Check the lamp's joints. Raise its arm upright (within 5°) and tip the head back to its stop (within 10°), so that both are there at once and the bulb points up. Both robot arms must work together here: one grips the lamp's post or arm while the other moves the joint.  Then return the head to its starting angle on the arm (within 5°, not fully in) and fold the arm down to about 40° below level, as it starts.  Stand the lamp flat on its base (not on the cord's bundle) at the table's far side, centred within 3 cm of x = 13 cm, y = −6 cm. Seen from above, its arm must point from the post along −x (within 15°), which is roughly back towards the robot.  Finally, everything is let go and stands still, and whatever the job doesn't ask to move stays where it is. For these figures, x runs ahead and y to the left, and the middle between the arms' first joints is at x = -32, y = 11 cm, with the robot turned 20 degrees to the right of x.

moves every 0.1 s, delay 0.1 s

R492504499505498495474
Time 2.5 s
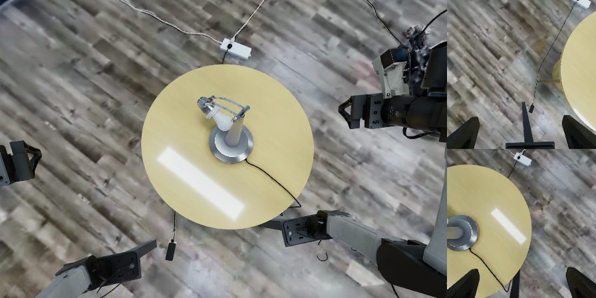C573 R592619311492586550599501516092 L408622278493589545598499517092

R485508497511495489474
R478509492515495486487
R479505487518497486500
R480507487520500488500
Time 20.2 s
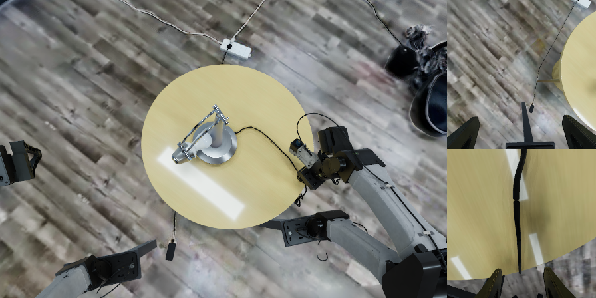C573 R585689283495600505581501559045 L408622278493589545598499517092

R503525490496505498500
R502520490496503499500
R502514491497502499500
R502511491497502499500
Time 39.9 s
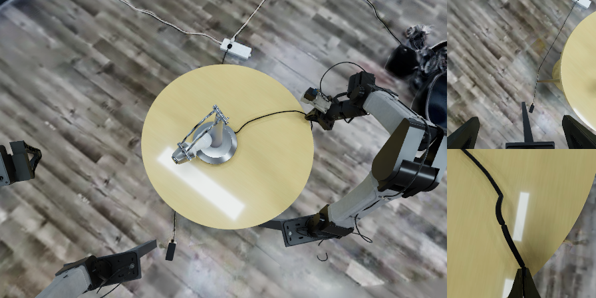C573 R593690338453587518544505590003 L408622278493589545598499517092

R485486541506494506498
R487487538506495506498
R484488536506495506498
R481487539506495506498
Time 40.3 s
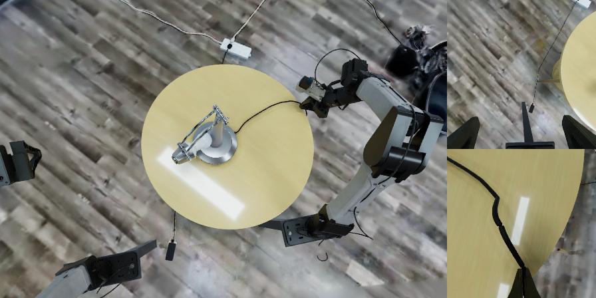C573 R590690347450585517540505592003 L408622278493589545598499517092

R483487534506495506498
R479488534505495507498
R476488536505495507498
R480489532505496507498
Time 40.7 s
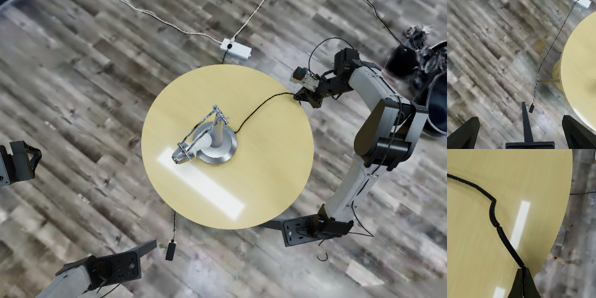C573 R584690358447583515534504594003 L408622278493589545598499517092

R477490528504496507498
R479489526504497507498
R478490526504497507498
R481490519504497506498
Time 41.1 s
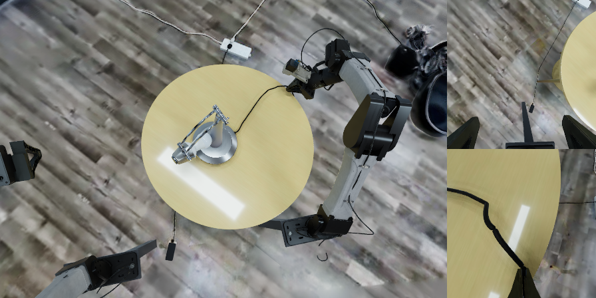C573 R577691366444582514529503596003 L408622278493589545598499517092

R484489517503497507498
R486489515503497507498
R486490515504497507498
R486490512504497506498
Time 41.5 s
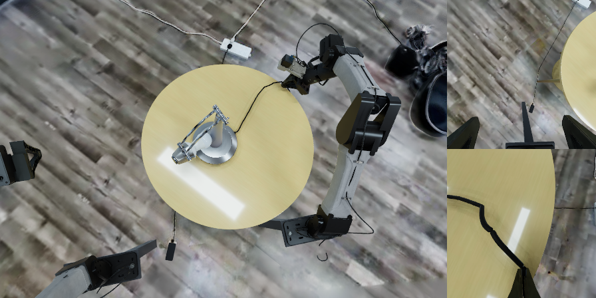C573 R574691369442580514527503596003 L408622278493589545598499517092

R486489511503497506498
R488489510503497506498
R488490510504496507498
R487490510504495508498
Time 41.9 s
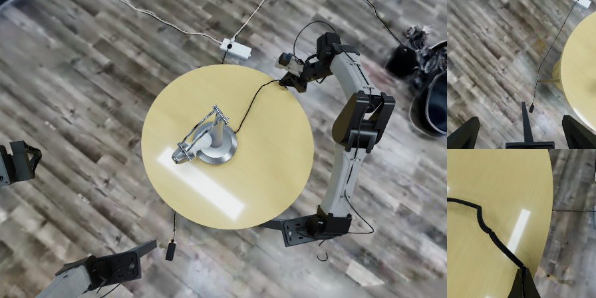C573 R572691371441580513525503597003 L408622278493589545598499517092

R488490509505494508498
R489489508505495507498
R491489506504497506498
R492488505503498505498
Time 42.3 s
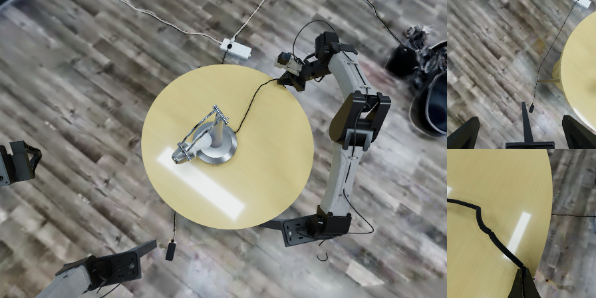C573 R571692372439578512522503597003 L408622278493589545598499517092

R492489504503498505498
R492489505503498505498
R492489504503498505498
R492489504503498505498
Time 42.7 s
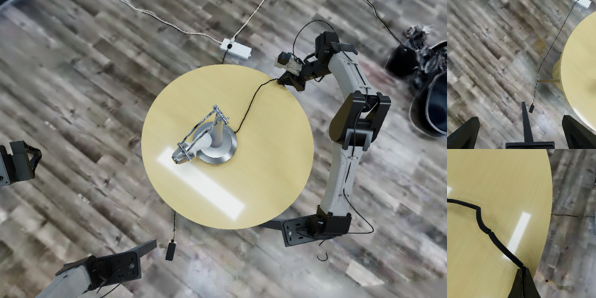C573 R571692372439578512522503597003 L408622278493589545598499517092

R492489504503498505498
R492489504503498505498
R492489504503498505498
R493490504502498505498
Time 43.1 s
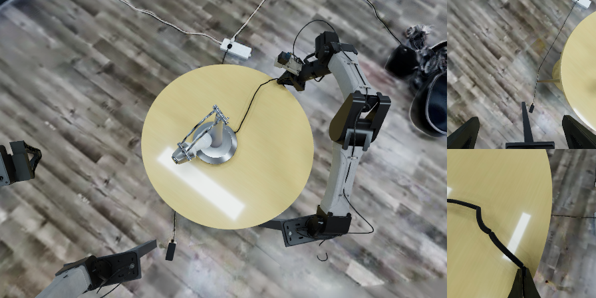C573 R571691372438577512522503598003 L408622278493589545598499517092

R494491503502498504498
R495492504503499504498
R495492503503499504498
R495492502502499504498
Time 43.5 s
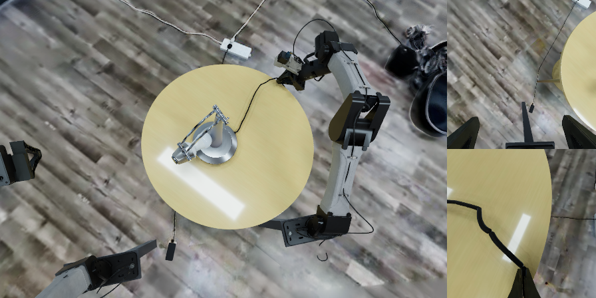C573 R570691373437577512522502598003 L408622278493589545598499517092

R496493502501499503498
R496493502501499503498
R496493503502499503498
R496493503502499503498
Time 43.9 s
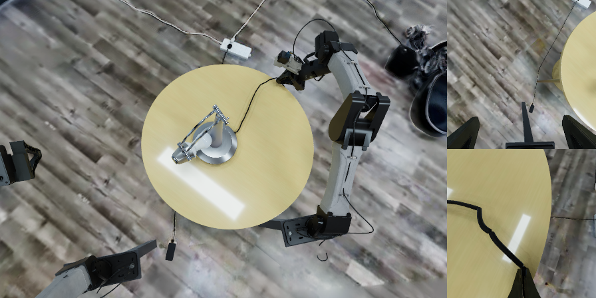C573 R570691373437577512521503598003 L408622278493589545598499517092

R496493502502499503498
R496493502502499503498
R496493502502499503498
R496493502502499503498
R496493502502499503498
R496493502502499503498
R496493502502499503524
R496494502502499503524
R497494502501499502515
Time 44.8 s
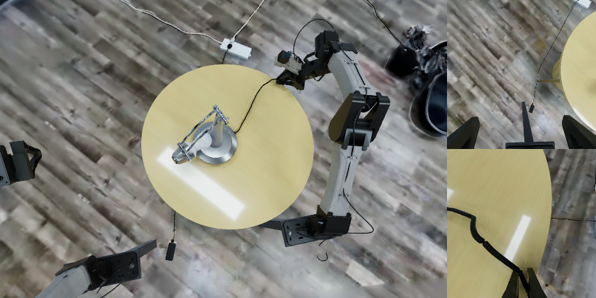C573 R569690372435575512521503598025 L408622278493589545598499517092

R500496502
R501497502
hold
R494493496504505503540
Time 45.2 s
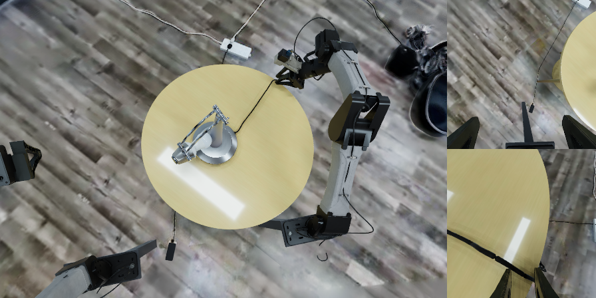C573 R569689373434574512521502598026 L408622278493589545598499517092

R487487490506510506540
R480475475504514508519
R476458472505516510500
R476453469504516510500
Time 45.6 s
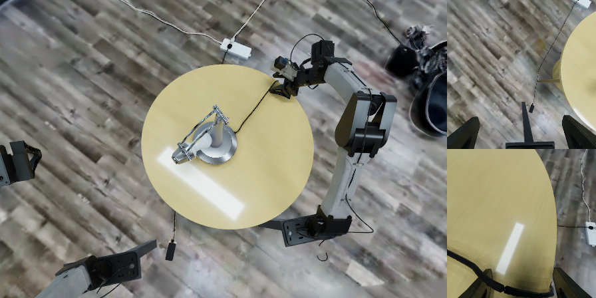C573 R563689369432568527530492595065 L408622278493589545598499517092

R478460465502516510500
R484473469499515509500
R487479468497515508500
R489480468498515507500
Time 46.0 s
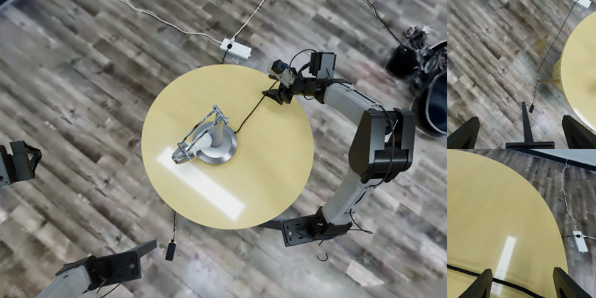C573 R554679359428558539541489591065 L408622278493589545598499517092

R489479467500515506500
R490478467501516505500
R491480467501517505500
R492483467501517505500
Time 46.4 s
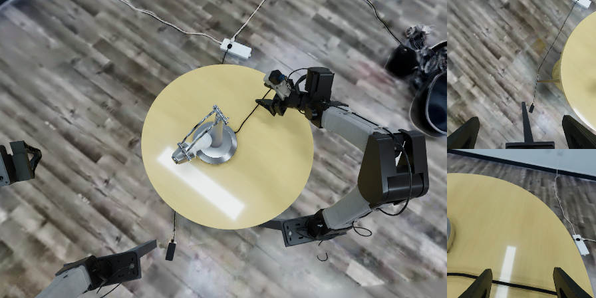C573 R547672347428550548549489586065 L408622278493589545598499517092

R498488478500515503500
R500489478500516503500
R499488476502517503500
R495486469503517504500
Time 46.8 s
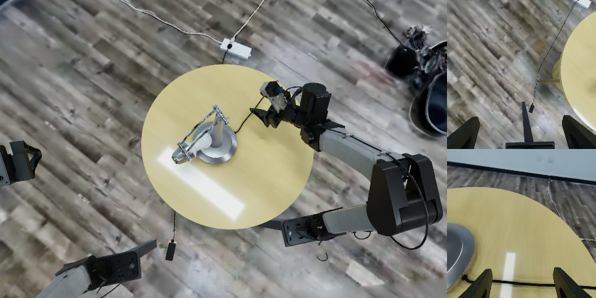C573 R542668336429545554556489582065 L408622278493589545598499517092

R500487479502516503500
R502489481502518504500
R501489479503519504500
R498487472504519505500
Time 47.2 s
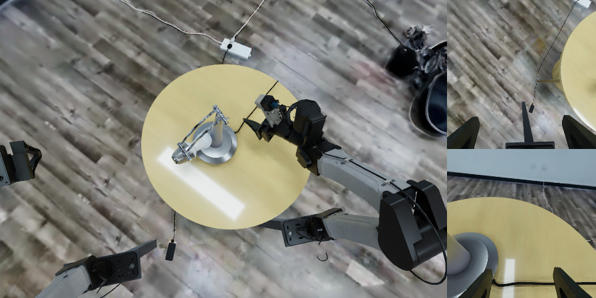C573 R537665326431540560561489578065 L408622278493589545598499517092

R504489484503518504500
R506489486503520505500
R504489483504522506500
R501487478505521506500
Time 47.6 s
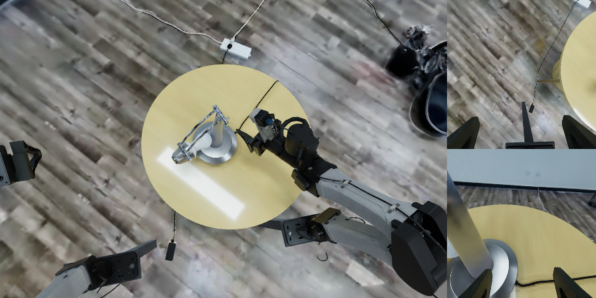C573 R530661314433533566567490573065 L408622278493589545598499517092

R502484481506524507500
R502484483507527508500
R508487491506525507500
R511489495506527507500
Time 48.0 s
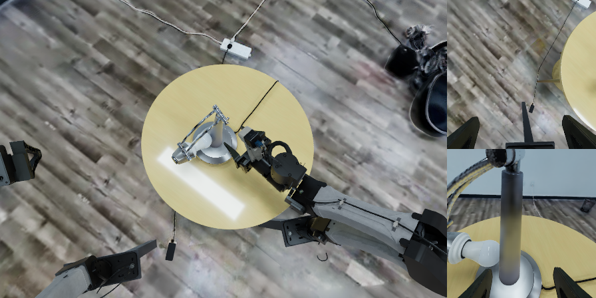C573 R521655303437523574574490566065 L408622278493589545598499517092

R510491497505527507500
R510495498504524506500
R511494504504525506500
R509489506505524507500
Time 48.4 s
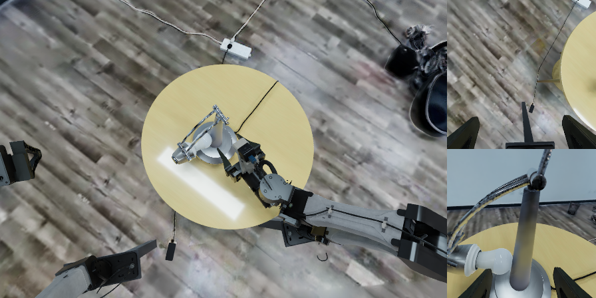C573 R518654299445516582582492556065 L408622278493589545598499517092

R506488506505522506500
R508486507505519506500
R509487508505518506500
R508489509504517505500
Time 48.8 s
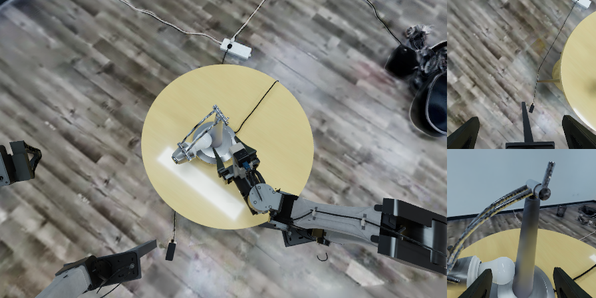C573 R516651298456508589589495545065 L408622278493589545598499517092

R506491508504516504500
R506490507504515504500
R506491506504515504500
R508493506503513502500
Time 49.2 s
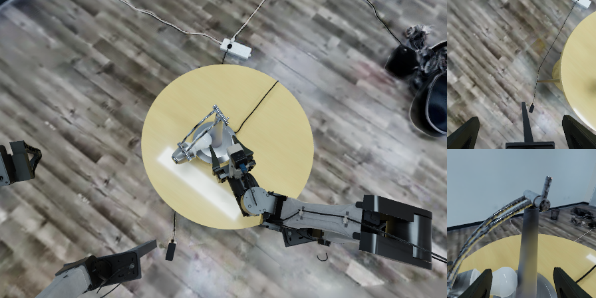C573 R514649298461503592592498539065 L408622278493589545598499517092

R510495506502511500500
R511495506501510500500
R510495505501508501500
R509495505501508501500
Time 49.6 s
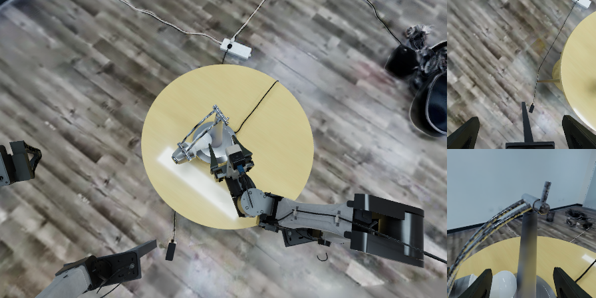C573 R513649299465501594594498535065 L408622278493589545598499517092

R509496505500507501500
R509497505500507501500
R509496505500507501500
R509496505500507501500
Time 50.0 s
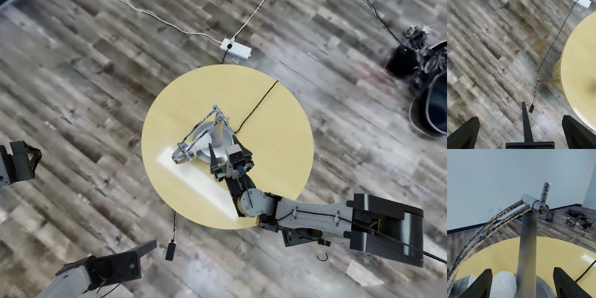C573 R514649299465501594594498535065 L408622278493589545598499517092

R509496505500507501500
R509496505500507501500
R509496505500507501500
R509496505500507501500
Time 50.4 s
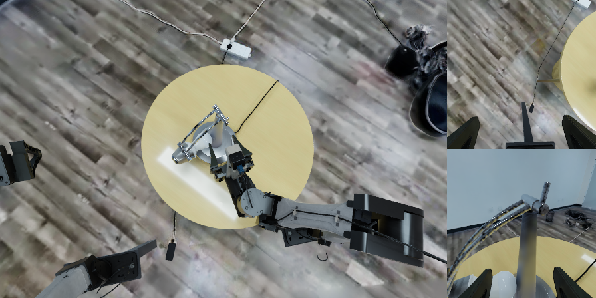C573 R514649299466501594594497534065 L408622278493589545598499517092

R508496504500506501500
R506496503500505501500
R504497502501503501500
R503497502
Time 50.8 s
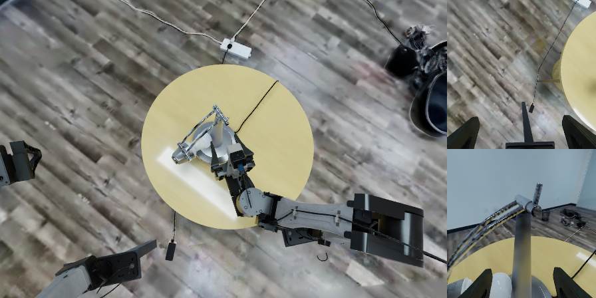C573 R515649299470501595595497530065 L408622278493589545598499517092

R502498501
R502500501
R502500501
hold
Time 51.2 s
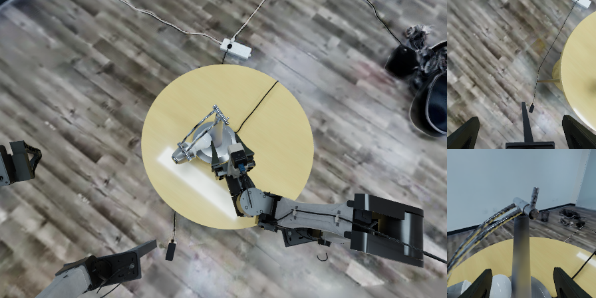C573 R515648300470500596596498530065 L408622278493589545598499517092

hold
hold
hold
hold
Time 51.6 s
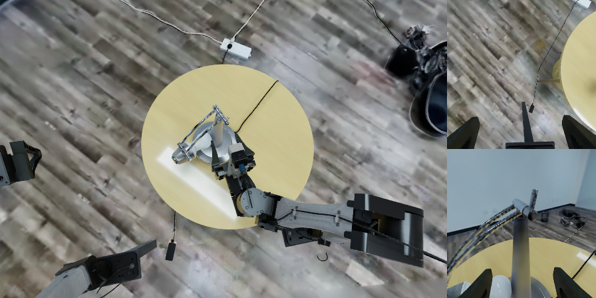C573 R515647300471500596596499529065 L408622278493589545598499517092

hold
hold
hold
hold
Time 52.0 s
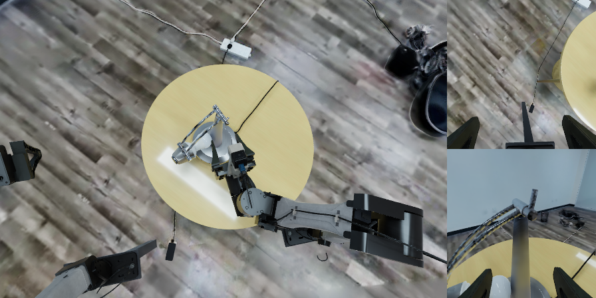C573 R515648300471500596596498529065 L408622278493589545598499517092

hold
hold
hold
hold
